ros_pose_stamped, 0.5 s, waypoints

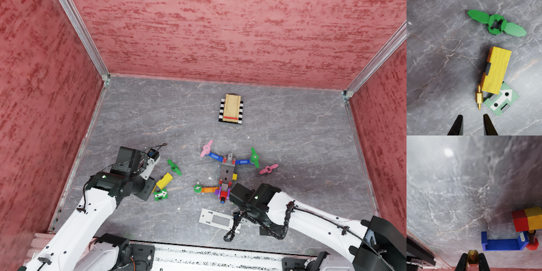R 137 -178 49, 1 -41 -91, 100 2 0, 11. L 223 255 76, 30 -13 -94, -39 -92 0, 20. Camera 25 54 827, 47 3 -88, 8 -100 1
right_pose: {position: {x: 0.1370, y: -0.1779, z: 0.0489}, orientation: {x: 0.685, y: 0.698, z: -0.147, w: 0.149}}
right_gripper: {position: 0.0113}
left_pose: {position: {x: 0.2225, y: 0.2549, z: 0.0765}, orientation: {x: 0.966, y: -0.198, z: 0.165, w: 0.035}}
left_gripper: {position: 0.0203}

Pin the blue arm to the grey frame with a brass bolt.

right_pose: {position: {x: 0.2137, y: -0.0938, z: 0.1624}, orientation: {x: 0.770, y: 0.621, z: 0.145, w: -0.026}}
right_gripper: {position: 0.0000}
left_pose: {position: {x: 0.2153, y: 0.2501, z: 0.0505}, orientation: {x: 0.965, y: -0.183, z: 0.184, w: 0.032}}
left_gripper: {position: 0.0189}
